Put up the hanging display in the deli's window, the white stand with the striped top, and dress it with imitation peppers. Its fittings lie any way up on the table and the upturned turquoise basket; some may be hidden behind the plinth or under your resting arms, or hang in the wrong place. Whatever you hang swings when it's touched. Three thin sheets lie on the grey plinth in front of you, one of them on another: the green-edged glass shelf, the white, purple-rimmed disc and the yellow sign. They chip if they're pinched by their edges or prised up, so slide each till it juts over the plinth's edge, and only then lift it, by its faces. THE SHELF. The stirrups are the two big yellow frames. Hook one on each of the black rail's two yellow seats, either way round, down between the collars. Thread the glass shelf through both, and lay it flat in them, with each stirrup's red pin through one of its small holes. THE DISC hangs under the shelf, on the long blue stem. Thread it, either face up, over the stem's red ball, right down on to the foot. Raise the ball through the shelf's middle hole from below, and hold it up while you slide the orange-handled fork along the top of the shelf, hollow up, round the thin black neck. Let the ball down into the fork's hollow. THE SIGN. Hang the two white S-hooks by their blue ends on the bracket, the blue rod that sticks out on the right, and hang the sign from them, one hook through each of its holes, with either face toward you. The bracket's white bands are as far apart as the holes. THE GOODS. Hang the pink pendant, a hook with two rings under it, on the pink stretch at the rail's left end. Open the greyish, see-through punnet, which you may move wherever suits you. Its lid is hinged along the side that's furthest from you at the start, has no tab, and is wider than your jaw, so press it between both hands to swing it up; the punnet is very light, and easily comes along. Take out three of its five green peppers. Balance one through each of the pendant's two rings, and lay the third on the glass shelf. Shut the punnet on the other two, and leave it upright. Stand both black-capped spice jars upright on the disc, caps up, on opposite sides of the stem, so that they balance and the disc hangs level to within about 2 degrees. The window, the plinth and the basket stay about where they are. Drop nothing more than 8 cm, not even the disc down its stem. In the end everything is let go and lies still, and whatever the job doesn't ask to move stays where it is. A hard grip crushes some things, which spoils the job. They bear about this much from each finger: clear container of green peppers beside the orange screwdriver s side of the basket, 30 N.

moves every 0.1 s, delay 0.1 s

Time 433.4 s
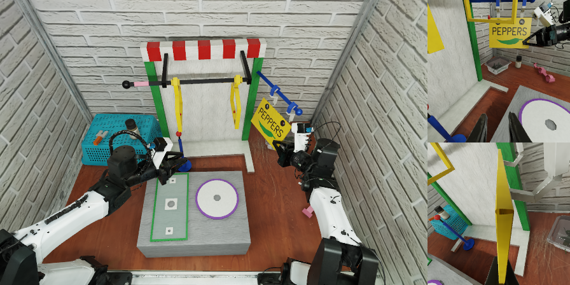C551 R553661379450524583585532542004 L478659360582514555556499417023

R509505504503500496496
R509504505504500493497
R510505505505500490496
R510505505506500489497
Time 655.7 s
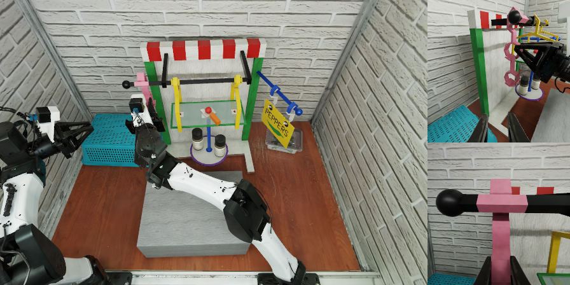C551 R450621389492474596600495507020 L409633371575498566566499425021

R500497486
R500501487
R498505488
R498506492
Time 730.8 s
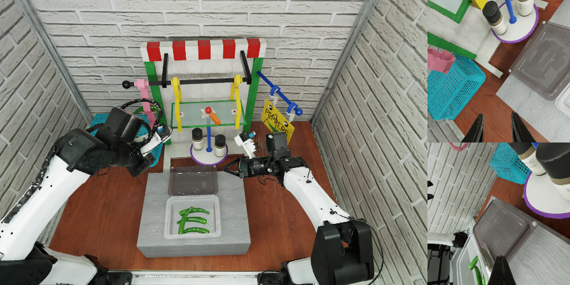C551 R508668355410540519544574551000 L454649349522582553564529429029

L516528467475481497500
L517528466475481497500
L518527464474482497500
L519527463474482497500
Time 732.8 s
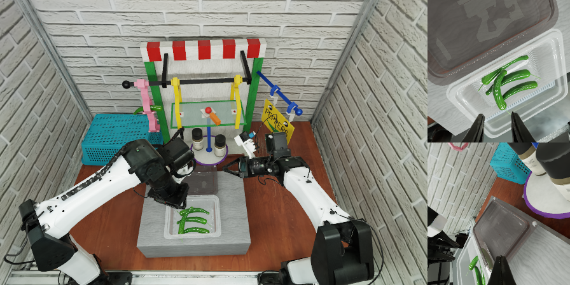C551 R508668355410540519544574551000 L475671321522598500590479463029

L498510494497500505500
L497510494497500505500
L497509494497500505500
L497508495497500505500
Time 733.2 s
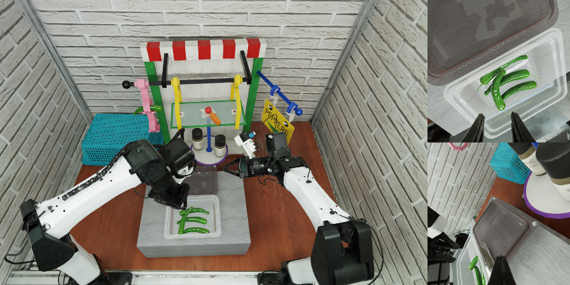C551 R508668355410540519544574551000 L476671321522598499591479463029

L496506497498500504500
L496503497499500503500
L496501498
L497500499
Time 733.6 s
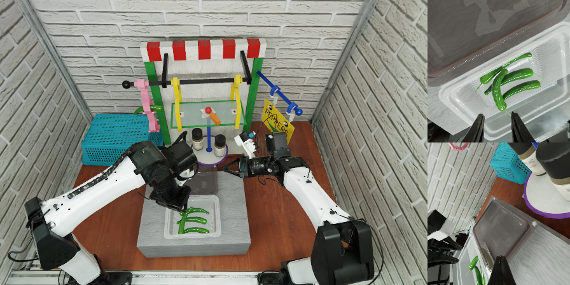C551 R508668355410540519544574551000 L475673320519598496591481463029

L498499500
hold
hold
hold
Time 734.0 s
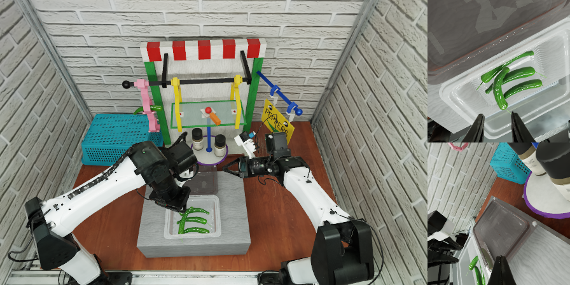C551 R508668355410540519544574551000 L475673320518598496591482463029

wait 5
L501506500500502499500
L502514499500504499500
L503520498501505499500
L506520500502505498500
L509515501503504496500
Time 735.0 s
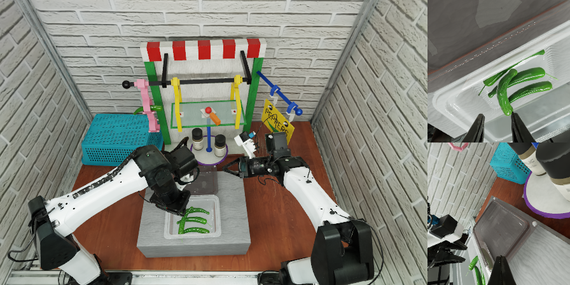C551 R508668355410540519544574551000 L474679318515599494591484462029

L509512502503503495500
L509509502503502496500
L508507502503501496500
L508505502503501496500
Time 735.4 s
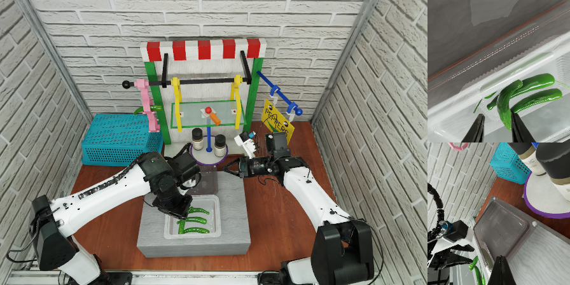C551 R508668355410540519544574551000 L475684318515599494590483460029

L506506502502501497500
L506505501502500497500
L505506501502500497500
L504505500
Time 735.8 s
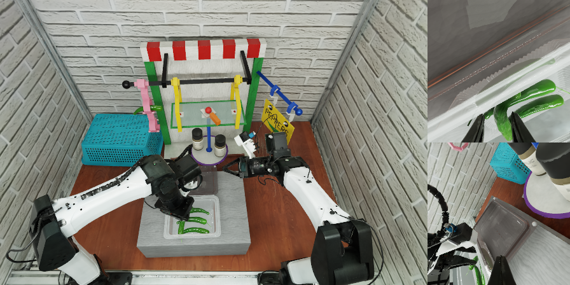C551 R508668355410540519544574551000 L476687318517598495590483459029

L503502501
L503499501
L503498501
L503498501
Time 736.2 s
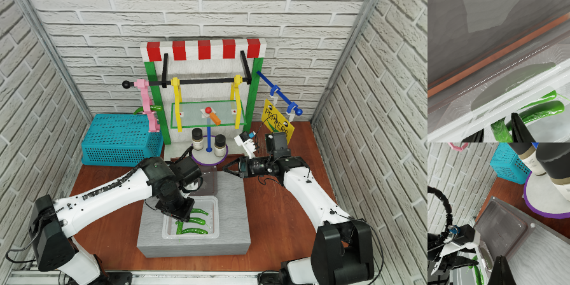C551 R508668355410540519544574551000 L477688318517598495590483459028

L503498500
L502498500
hold
hold
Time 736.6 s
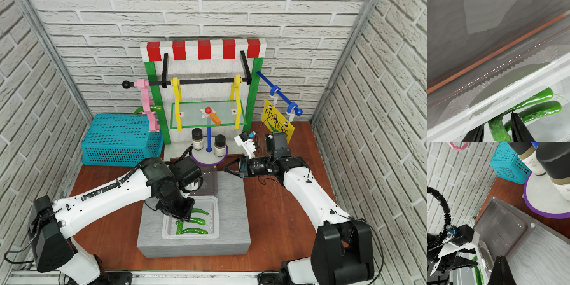C551 R508668355410540519544574551000 L477687318519598496589482459028

hold
L500500500500500501495
L500500500499500501495
L500500500499500501493
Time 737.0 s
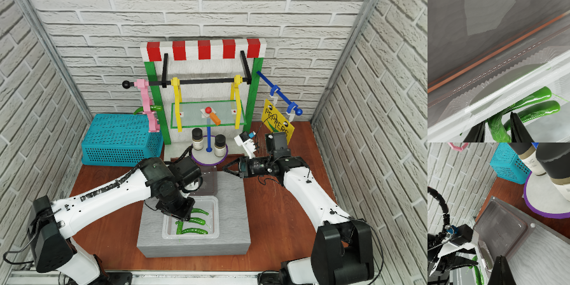C551 R508668355410540519544574551000 L477687318519598496589481459024

L500500500499500501493
L500500500500500501493
L500500501500500501493
L500500501500500500493
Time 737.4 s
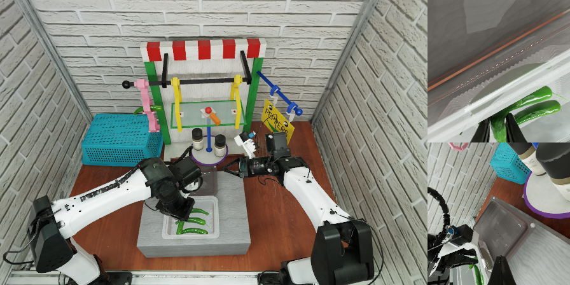C551 R508668355410540519544574551000 L477687318518598496589482459016

L501500501500500500494
L501500501500500500495
L501500501500500500495
L501500501500500500495
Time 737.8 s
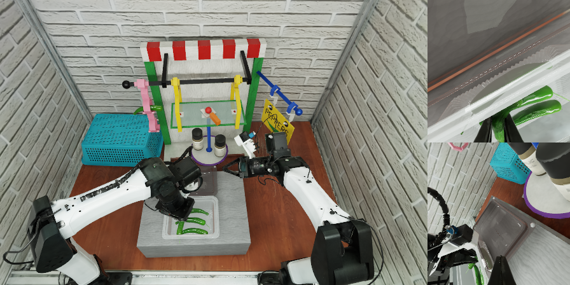C551 R508668355410540519544574551000 L477687318518598496589482459012

L501501501500500500506
hold
hold
hold
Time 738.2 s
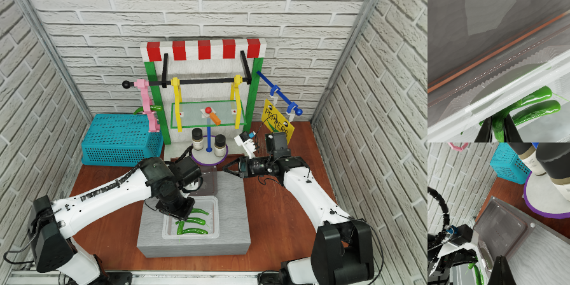C551 R508668355410540519544574551000 L477687318518598496589482459011

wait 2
L500492500
L500484500
L500477500
L498475498
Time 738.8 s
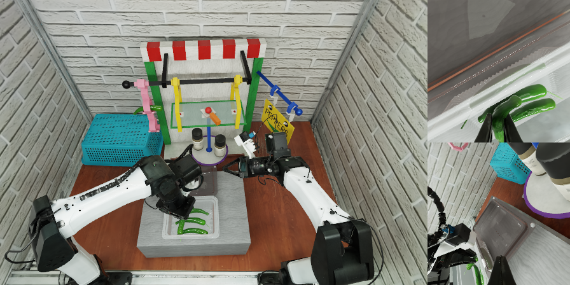C551 R508668355410540519544574551000 L478684319519598497589481459011

L496477497
L494479496498500503500
L494477500501502504500
L494475503505505505500
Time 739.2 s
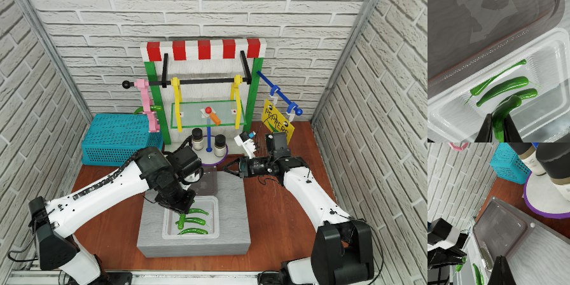C551 R508668355410540519544574551000 L479676320521598498589480459011

L495476510512508506500
L494479514516511508500
L494483519519513510500
L495485523521513510500
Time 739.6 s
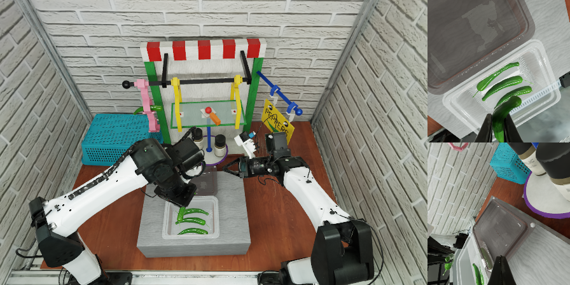C551 R508668355410540519544574551000 L480667324518598510586490450011

L496486525522514511500
L497486526523514511500
L499484527524514511500
L500483528524514511500
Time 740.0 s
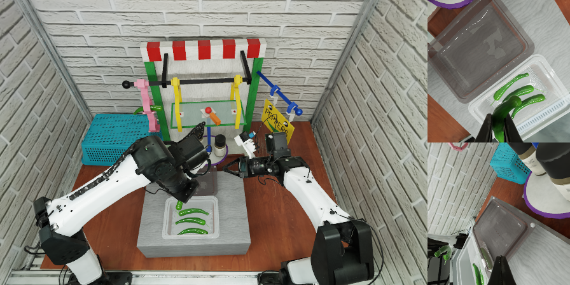C551 R508668355410540519544574551000 L480663330513596526580506440011

L502481530525514511500
L504479531525513510500
L506477532526513510500
L508475532526513510500
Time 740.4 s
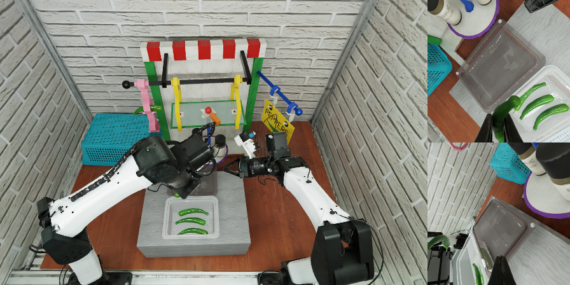C551 R508668355410540519544574551000 L480658338508589545569527433011

L510472532526513511500
L512470532526513511500
L513468532526512511500
L513467532526512512500
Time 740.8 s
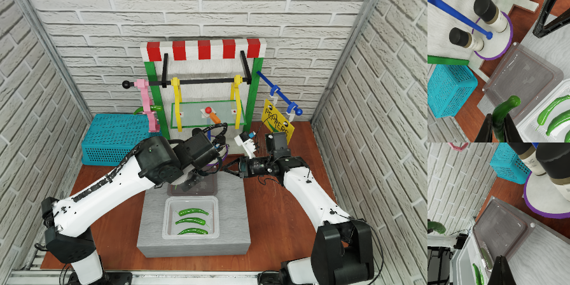C551 R508668355410540519544574551000 L483650347507576564554551433011

L515464532526512512500
L517462533526511512500
L518460533526511512500
L519459534526510513500
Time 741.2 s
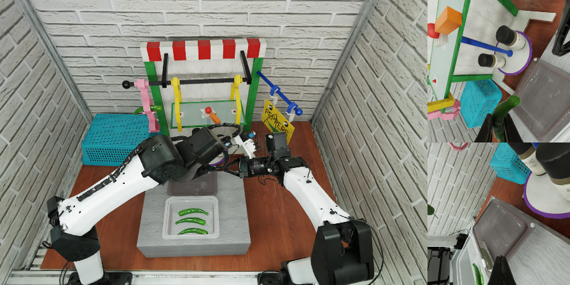C551 R508668355410540519544574551000 L486642355507564577541568440011

L519458536526510513500
L519456538526509513500
L514461542524508513500
L509466543521506512500
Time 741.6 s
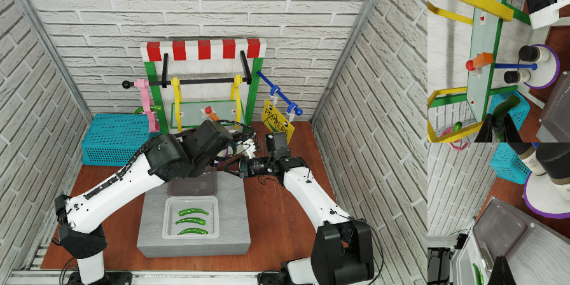C551 R508668355410540519544574551000 L492633363510547588523585452011

L503471541518504510500
L498481535515502508500
L497489528512502507500
L496495522509501505500
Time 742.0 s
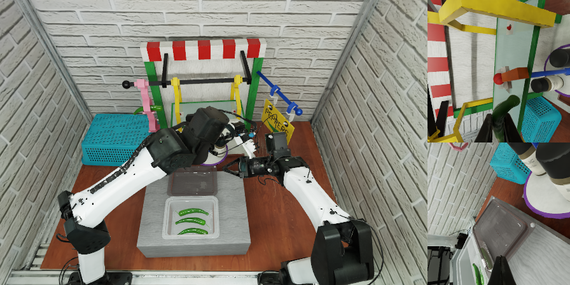C551 R508668355410540519544574551000 L493628374510536593510593463011

L493489518508501502500
L492483514508501499500
L492483511508501498500
L492485509507501498500
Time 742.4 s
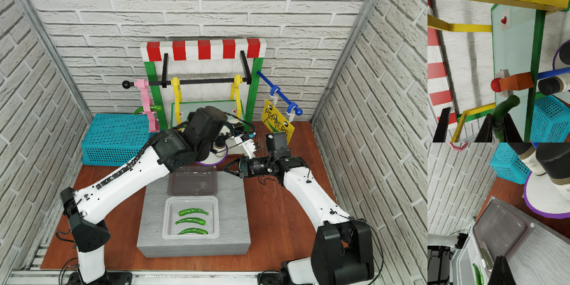C551 R508668355410540519544574551000 L492631380508533594501594467011

L491483508507501497500
L491480508507501496500
L491479506506501495500
L493479503506501494500
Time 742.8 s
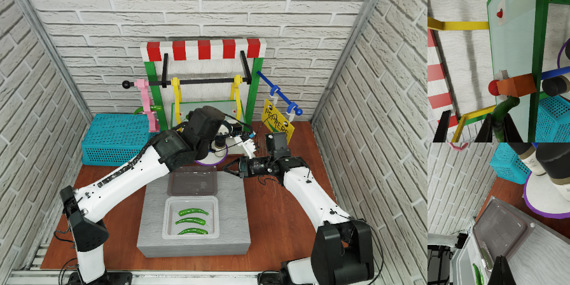C551 R508668355410540519544574551000 L491631383507532595498595468011

L494480500505501494500
L495481499505500494500
L495482499505500494500
L494482499505500494500
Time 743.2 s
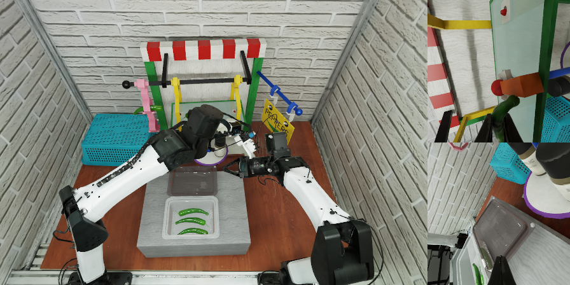C551 R508668355410540519544574551000 L491631383508530595498595470011

L495484499504500495500
L496487500503500496500
L499495501
L501501502
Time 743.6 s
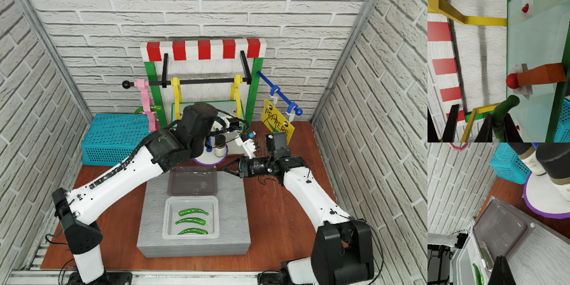C551 R508668355410540519544574551000 L490626383509526596503596473011

L501504501
L501504501
L501504501
L501504501
L501504501
L501504501
L501504501
L501504500
L501504500
L499506502
L497508504499501502500
L495509505
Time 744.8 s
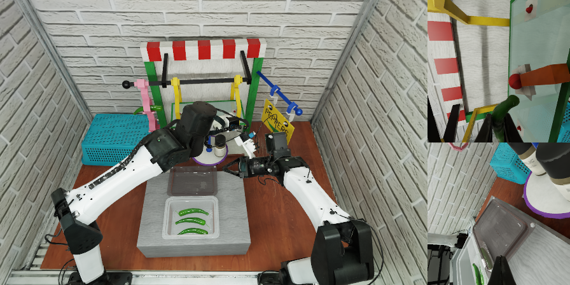C551 R508668355410540519544574551000 L490626383510526596503596473011

L494506505500501502500
L495500503
L496496502503502499500
L496493500503502498500
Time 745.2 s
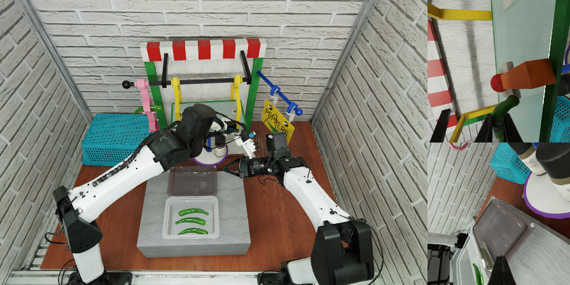C551 R508668355410540519544574551000 L488633386508530595497595470011

L496490498503501497500
L495490498503501497500
L496491498503501497500
L496493497503500497500
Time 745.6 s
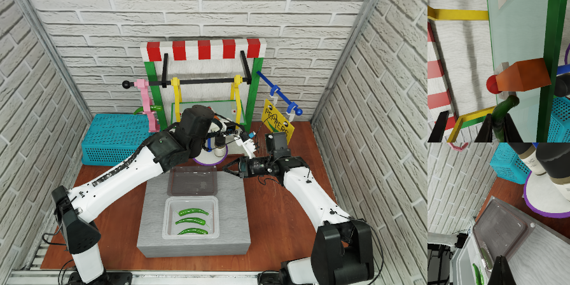C551 R508668355410540519544574551000 L488633386510529595497596471011

L496494497502500497500
L496496497
L495497498
L496497498
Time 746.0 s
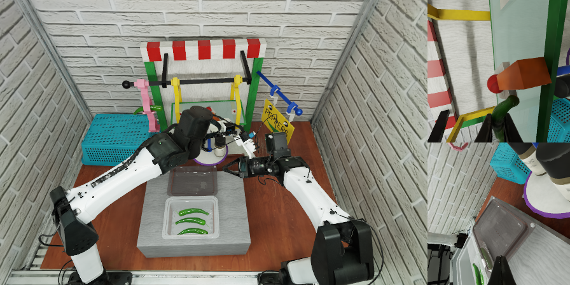C551 R508668355410540519544574551000 L488633386510527596499596473011

L496498498
L496497498
L495497498
L496498498
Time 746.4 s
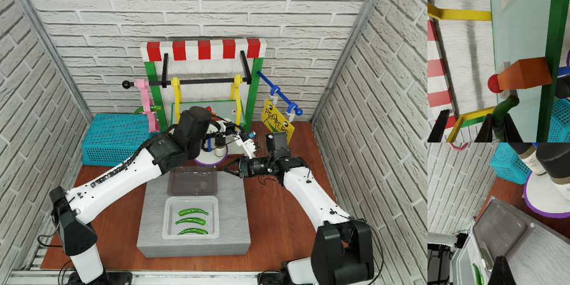C551 R508668355410540519544574551000 L488633386510527596499596473011

L496498498
L496498498
L497498498
L498498499
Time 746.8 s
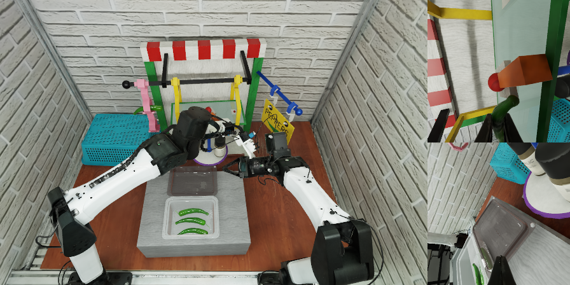C551 R508668355410540519544574551000 L487633385511527596499596473011

L499498499
L499498499
L499498499
L499498499
L500498499
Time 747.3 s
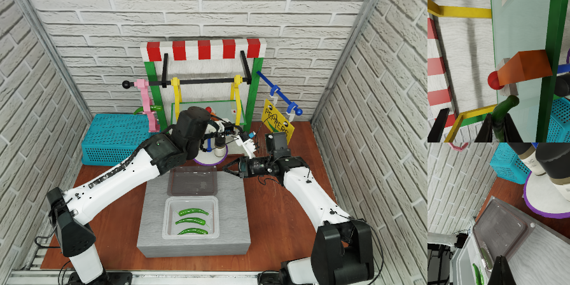C551 R508668355410540519544574551000 L487633385510527596499596473011

hold
hold
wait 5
L500499500500500500514
L500498500500500500513
